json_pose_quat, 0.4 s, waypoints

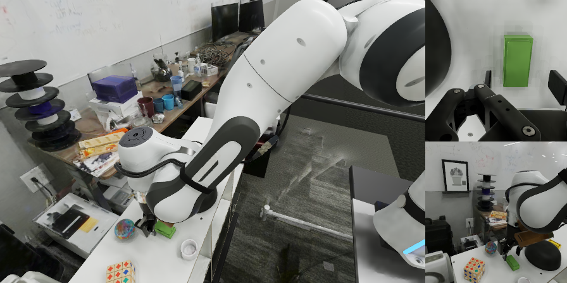R 642 253 40, 2 1 -100, 0 100 1, 68. Camera 356 477 633, 33 -70 -63, -90 -43 0
{"arm": {"position": [0.642, 0.253, 0.040], "rotation": [0.010, 0.001, 1.000, 0.005], "gripper": 0.068}}

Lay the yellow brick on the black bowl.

{"arm": {"position": [0.627, 0.150, 0.107], "rotation": [0.025, 0.204, 0.978, -0.036], "gripper": 0.088}}
